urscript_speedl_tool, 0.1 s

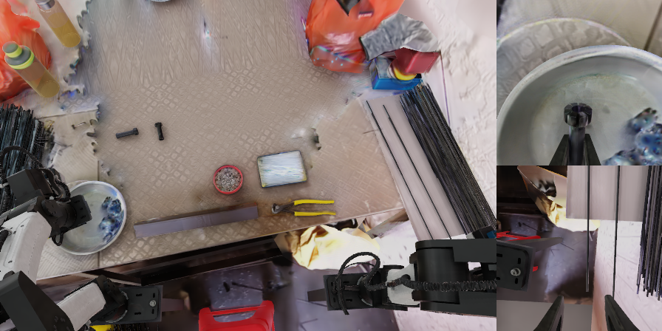R 487 756 57, -9 95 31, 96 1 26, 39. L -434 820 207, -14 95 27, 91 2 42, 13. Camera 851, 0 92 39, 100 0 0

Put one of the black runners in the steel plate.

speedl(in_tool([0.000, 0.000, 0.000, 0.00, 0.00, 0.00]), a=5) # right
rq_move(147) # right
speedl(in_tool([0.000, 0.000, 0.000, 0.00, -0.03, 0.00]), a=5) # left
rq_move(255) # left
